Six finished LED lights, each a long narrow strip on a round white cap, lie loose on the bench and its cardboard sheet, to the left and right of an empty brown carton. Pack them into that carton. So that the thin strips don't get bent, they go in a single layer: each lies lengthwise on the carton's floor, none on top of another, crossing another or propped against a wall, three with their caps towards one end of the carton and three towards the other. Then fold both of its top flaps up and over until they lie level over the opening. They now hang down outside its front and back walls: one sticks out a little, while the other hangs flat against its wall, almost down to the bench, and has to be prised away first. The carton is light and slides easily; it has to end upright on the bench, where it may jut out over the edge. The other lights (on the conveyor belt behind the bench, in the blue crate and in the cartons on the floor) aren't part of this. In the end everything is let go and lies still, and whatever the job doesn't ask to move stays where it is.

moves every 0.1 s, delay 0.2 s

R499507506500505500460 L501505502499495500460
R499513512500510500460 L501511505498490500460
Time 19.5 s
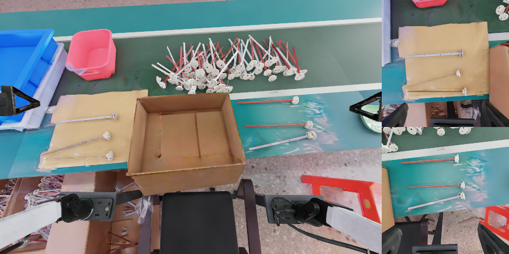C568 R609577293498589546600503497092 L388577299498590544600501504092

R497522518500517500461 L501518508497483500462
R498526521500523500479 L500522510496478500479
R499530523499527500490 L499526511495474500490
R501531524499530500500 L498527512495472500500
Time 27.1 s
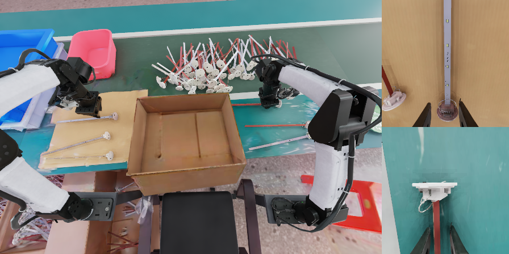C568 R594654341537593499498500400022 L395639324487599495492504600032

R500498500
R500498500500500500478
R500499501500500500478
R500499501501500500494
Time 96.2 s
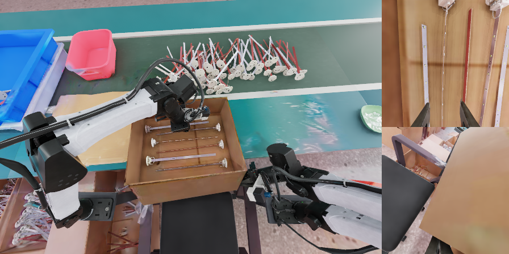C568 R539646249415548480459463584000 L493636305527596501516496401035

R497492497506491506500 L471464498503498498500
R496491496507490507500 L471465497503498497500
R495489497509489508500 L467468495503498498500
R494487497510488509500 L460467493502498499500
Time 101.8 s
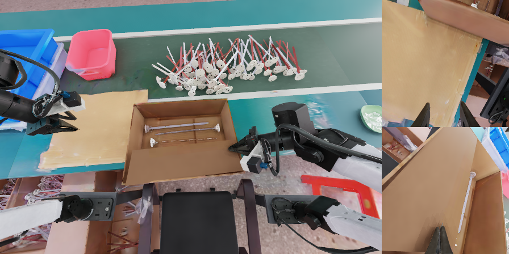C568 R532619277418558497458444572000 L406602295523597510537501407035

R499498501
R499497501
R497500500501501499500
R496503500501502497500
R495505500501502496500
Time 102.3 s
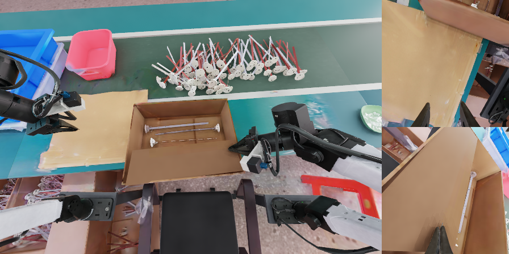C568 R532619276419558497458445572000 L406602295523597510537501407035

R496505501501503496500
R497504502501503498500
R498503502
R500503501
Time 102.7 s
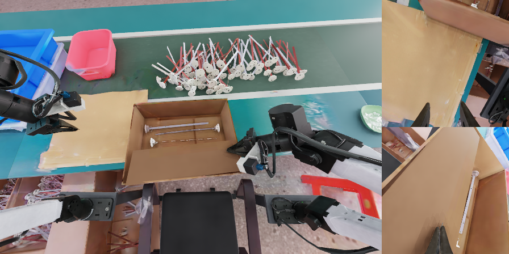C568 R530620276420561498457446572000 L406602295523597510537501407035

R500503501
R507492505
R513481510500502498500
R517484523499503497500
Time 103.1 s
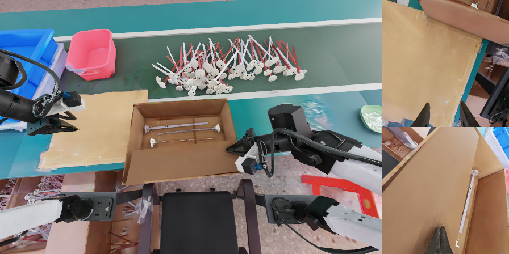C568 R530620276421561498457447573000 L406602295523597510537501407035

R518490537500504498500
R519501542499504497500
R512502527
R511501527500500499500
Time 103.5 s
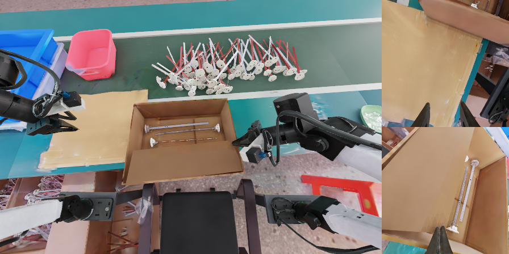C568 R536618283425566499459455579000 L406602295523597510537501407035

R512501531498501499500
R516505541497503498500
R511503529
R508506528499502499500
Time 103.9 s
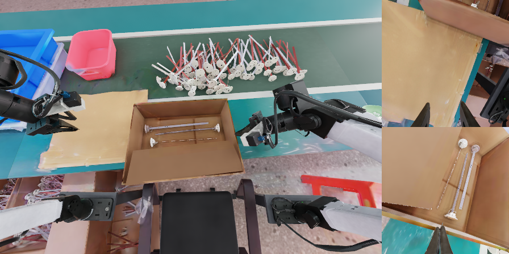C568 R540621292428569498460461583000 L406602295523597510537501407035

R506509532498502498500
R507516540496504497500
R507512528497503498500
R506513528497503497500
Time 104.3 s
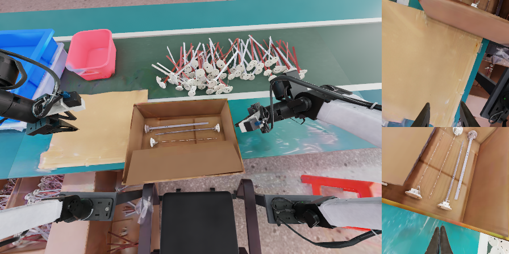C568 R542625302430571497462466586000 L405602295523597510537501407035

R504513532497504497500
R504519540496505496500
R506515527496504497500
R506514526496504497500
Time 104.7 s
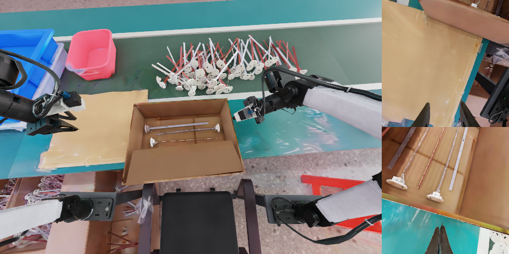C568 R542629310432573496463471588000 L405602295523597510537501407035

R505512527496505498500
R504514530496505498500
R505514525495505498500
R505509518496504498500
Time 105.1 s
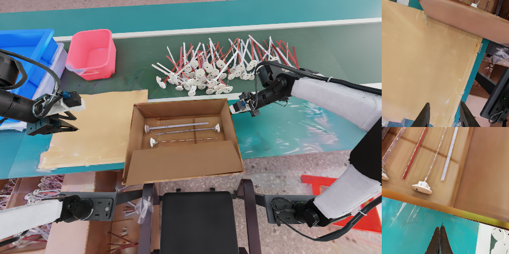C568 R543636320435576494465478591000 L405602295523597510537501407035

R500503512498503499500
R496501508
R493500505
R493501504
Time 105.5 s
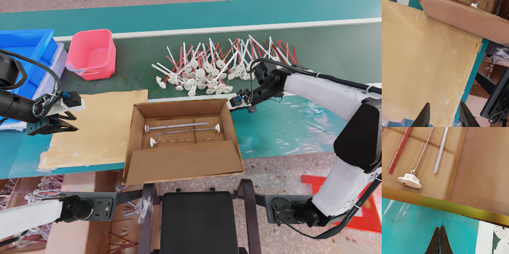C568 R543639325437577493467482593000 L405602295523597510537501407035

R490501503
R489501503
R489501503
R491501503
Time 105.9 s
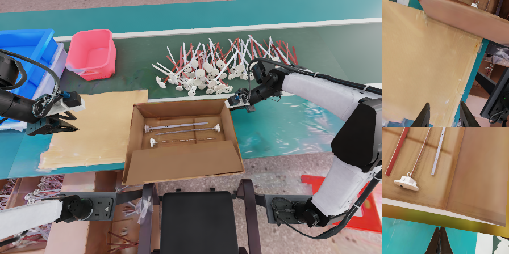C568 R541639325437578493468484593000 L405602295523597510537501407035

R494500504
R496500504
R498500504
R498500504
